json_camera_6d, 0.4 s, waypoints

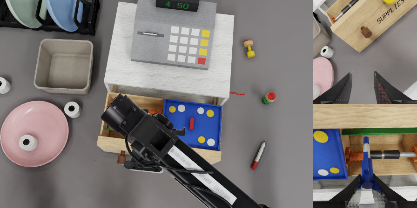R -22 39 734, 0 -12 99, -99 -14 -1, 14. L -153 259 687, 19 -58 79, 70 65 31, 26. Camera 907, 2 -28 -96
{"right": {"position": [-0.022, 0.039, 0.734], "rotation": [-0.137, 0.983, 0.121, -0.991, -0.136, -0.014], "gripper": 0.014}, "left": {"position": [-0.153, 0.259, 0.687], "rotation": [0.691, -0.489, -0.533, 0.697, 0.648, 0.308], "gripper": 0.026}}

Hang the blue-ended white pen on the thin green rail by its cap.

{"right": {"position": [-0.025, 0.046, 0.757], "rotation": [-0.136, 0.983, 0.126, -0.991, -0.136, -0.007], "gripper": 0.000}, "left": {"position": [-0.153, 0.259, 0.687], "rotation": [0.692, -0.491, -0.530, 0.696, 0.648, 0.309], "gripper": 0.026}}
